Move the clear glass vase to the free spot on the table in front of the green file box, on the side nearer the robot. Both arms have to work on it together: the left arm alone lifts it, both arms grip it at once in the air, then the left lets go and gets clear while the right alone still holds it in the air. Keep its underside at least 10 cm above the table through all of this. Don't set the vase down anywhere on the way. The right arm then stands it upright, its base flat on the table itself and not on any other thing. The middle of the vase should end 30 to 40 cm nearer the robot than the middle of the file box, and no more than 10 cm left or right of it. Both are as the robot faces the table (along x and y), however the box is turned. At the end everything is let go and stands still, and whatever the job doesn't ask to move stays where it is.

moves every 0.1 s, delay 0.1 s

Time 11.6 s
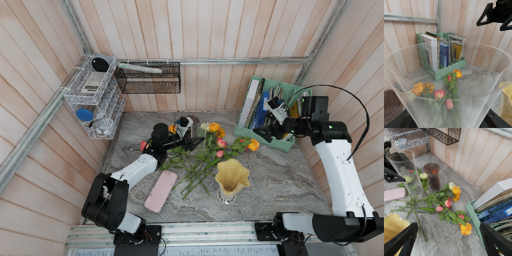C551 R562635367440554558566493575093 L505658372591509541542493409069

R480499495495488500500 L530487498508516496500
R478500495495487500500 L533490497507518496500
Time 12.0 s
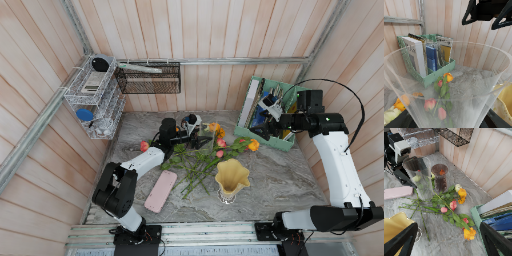C551 R556633367434556550557495582093 L516657372597507524525493403069

R480503495495490501500 L526494497506515497500
R483504494495491501500 L522495495505514497500
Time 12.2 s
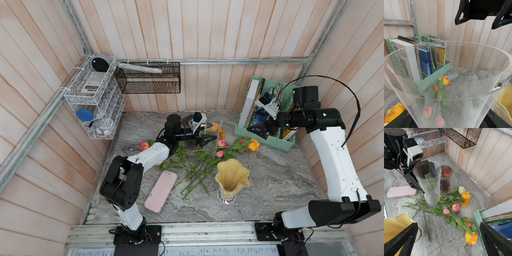C551 R553632367431557546553495585093 L521656373599506516516494402069

R484502495495491501500 L521495497505513497500
R486503496495492501500 L518498498504511498500
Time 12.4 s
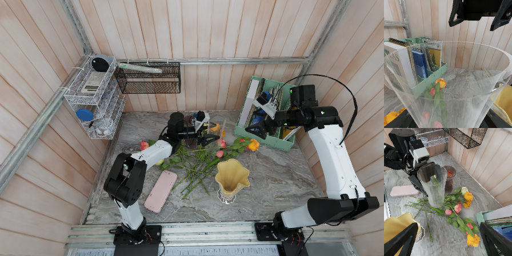C551 R551632367430557542549496587093 L525655373599505509510495401069

R489504496496494501500 L511501498503508498500
R490505495496495501500 L509502498502506499500
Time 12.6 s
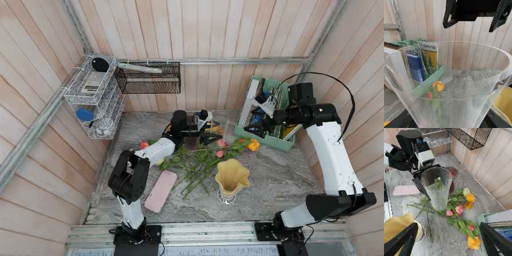C551 R549632367428557540547497588093 L527654372600504504504496400069

R490504495496495500500 L508503499502505499500
R490503497496495500500 L510502500502506499500
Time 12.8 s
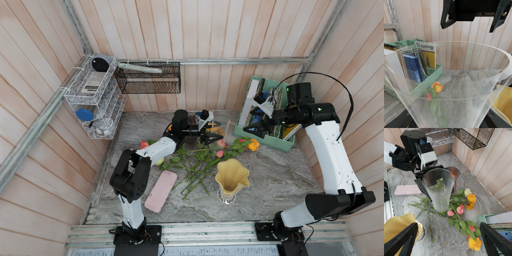C551 R549632367428558538545498589093 L528654372600504501501496400069

R489504497496495501500 L511503500502506499500
R490505497496495501500 L511504500502506499500
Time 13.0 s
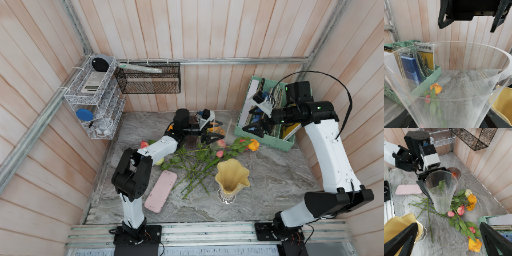C551 R547631367427558537544498590093 L530654372600503498499497400069

R491505496496495501500 L509505499501505499500
R493504497496496501500 L506505499501503499500
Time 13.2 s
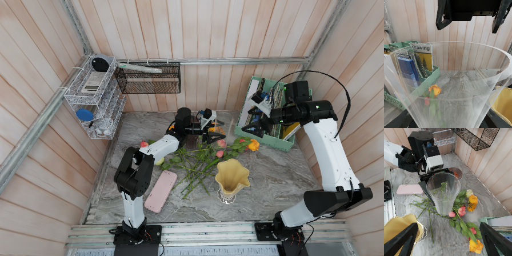C551 R547632367427558535542498591093 L531654372600503496496497400069

R494505496497497501500 L503504500
R495505496497498501500 L502503501
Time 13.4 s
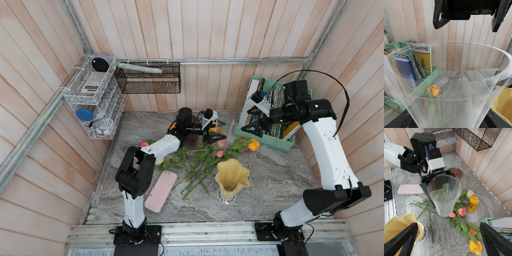C551 R546632367426558535542499591093 L532654372600503494494497400069

R495505496497498501500 L501503501
R495504496497498501500 L501503501
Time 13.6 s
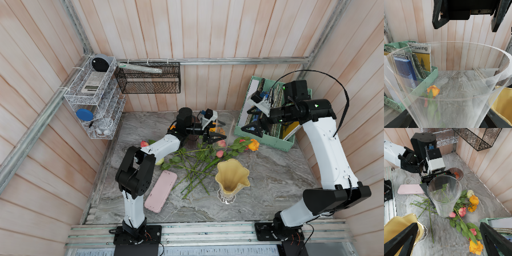C551 R546632367426558534541499591093 L532654372600503494494497400069

R496505496497498500500 L501503501
R498505498497499500500
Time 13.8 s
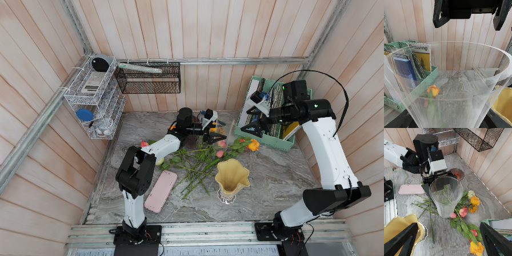C551 R545631366426558533540499591093 L532655372600503494494497400069

R499505499
R500504500
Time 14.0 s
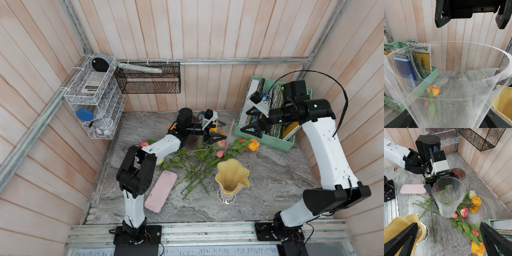C551 R545632366425558532540500592093 L533655372600503494494497400069

R500503501
hold
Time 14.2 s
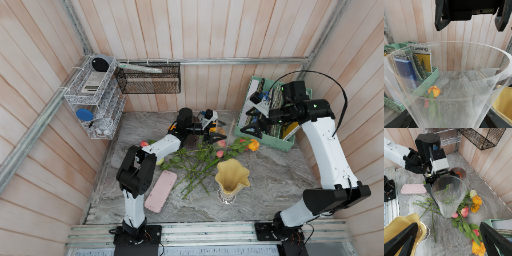C551 R545632366425559532540501592093 L533655372600502494494499400069

L500502500
L500502500
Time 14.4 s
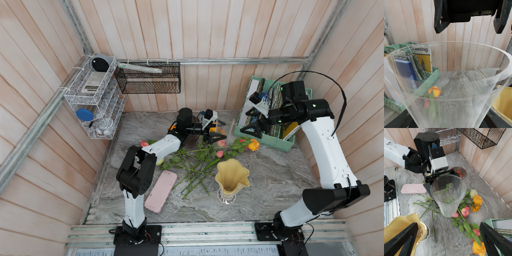C551 R545633366425559531540502592093 L533655372600502494494499400069

L500502500
L500502500
L500502500
R488505505 L500502500
R476512510 L500502500
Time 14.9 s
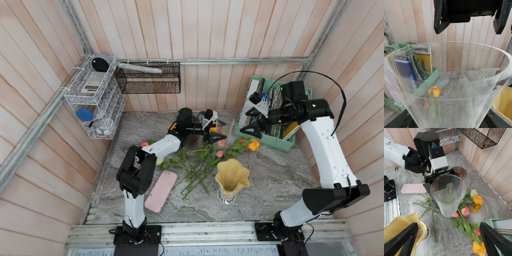C551 R545633366425559531539502592093 L533655372600502494494499400069

R478512511 L500502500
R480512517502503499500 L500502500
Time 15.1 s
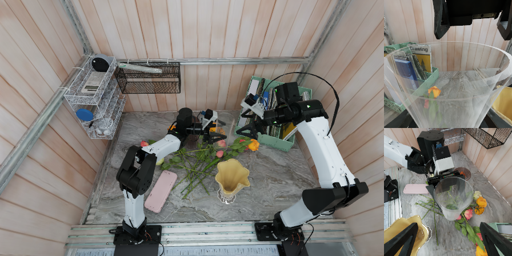C551 R540636365424559527536504593093 L533655372600502494494499400069

R484510521504505499500 L500502500
R481513522503505499500 L500502500
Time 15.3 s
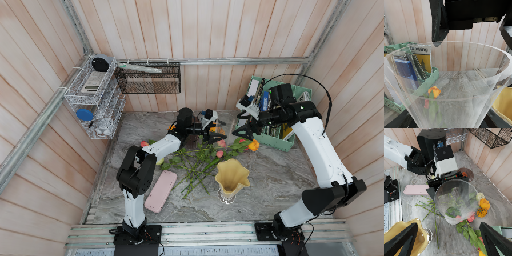C551 R536637366424559527536504593093 L533655372600502494494499400069

R486512520503505499500 L500502500
R490509520503505499500 L500502500
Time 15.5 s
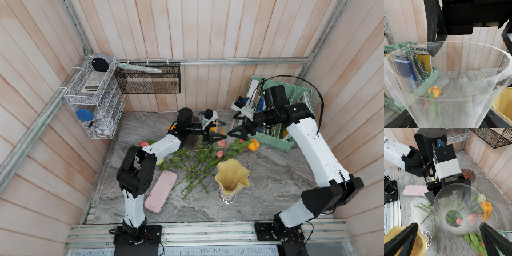C551 R533640367424559526535504593093 L533655372600502494494499400069

R491507517504505500500
R492506516504504500500
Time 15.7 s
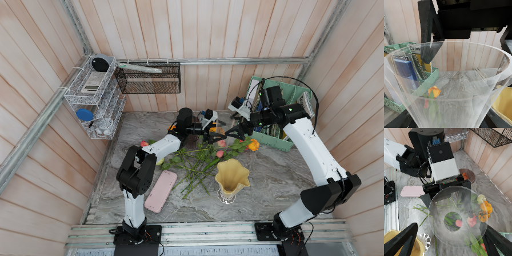C551 R531641369424559527536504593093 L533655372600502494494499400069

R493506515503504499500
R494503514503504499500
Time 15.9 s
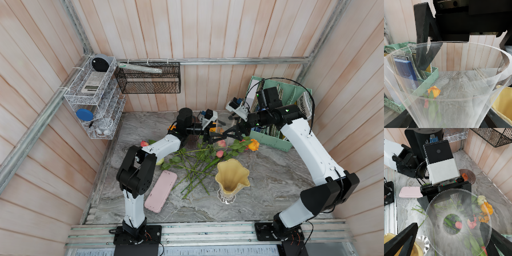C551 R529643370424559527536504593093 L533655372600502494494498400069

R496503512503504499500
R497503512503504499500
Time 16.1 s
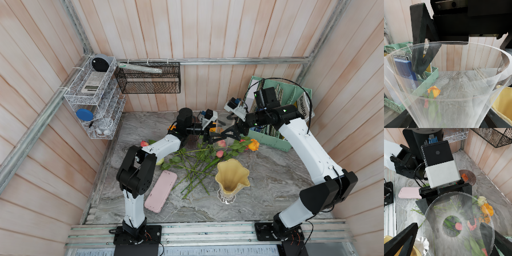C551 R528644370424559527536504593093 L533655372600502493494498400069

R497504512503504499500
R497504512503504499500
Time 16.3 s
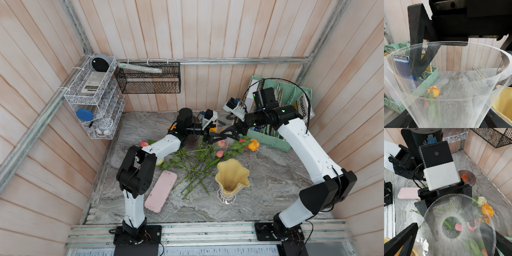C551 R527644371424559528537503593093 L533655372600502493494498400069

R498503511502504499494
R499502510502503499494
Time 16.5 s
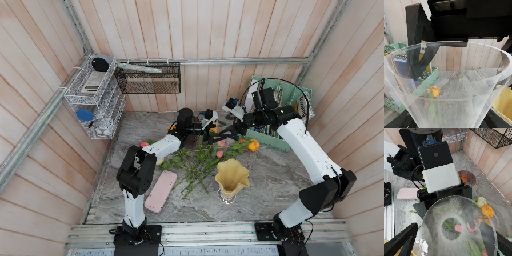C551 R527645371424559528537503593092 L533655372600502493494498400069

R500501509502503500488
R500500507502503500488
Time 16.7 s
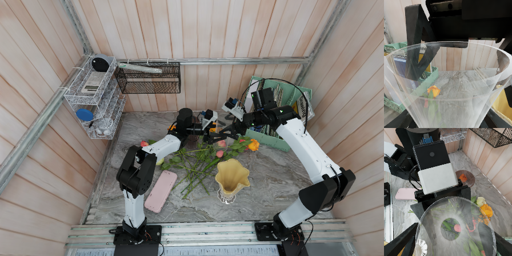C551 R527645372425559529538502593085 L533655372600502493493498400069

R500499505502502500488
R499499503501501500488
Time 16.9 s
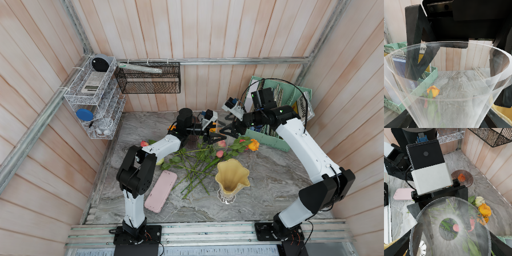C551 R527645373426560530539502592077 L533655372600502493493498400069

R499499502501500500488
R499499502501500500494
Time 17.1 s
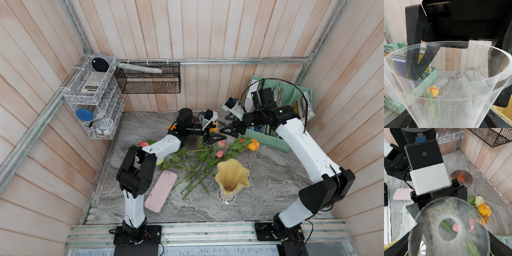C551 R527645373426560531539502592075 L533655372600502493493498400069

R499499502501500500494
R499499502501500500494
